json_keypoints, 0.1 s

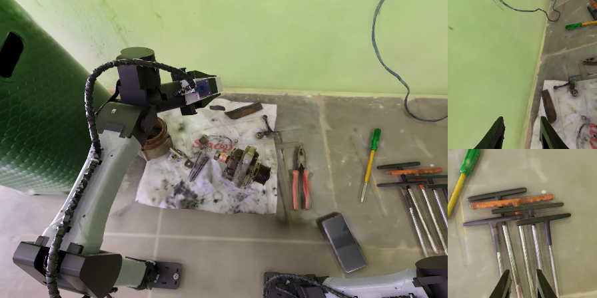R 273 -667 162, 50 -7 -87, 0 -100 8, 28. L 473 57 325, 55 -76 -34, -76 -28 -59, 39. Camera 148 2 756, 35 4 -93, 8 -100 -1
{"right": {"points": [213.9, -658.7, 266.0, 273.5, -643.1, 160.3, 273.3, -690.5, 163.8]}, "left": {"points": [407.5, 148.7, 366.6, 450.8, 49.0, 307.7, 495.8, 65.5, 342.8]}}

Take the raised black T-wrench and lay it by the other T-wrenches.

{"done": true}
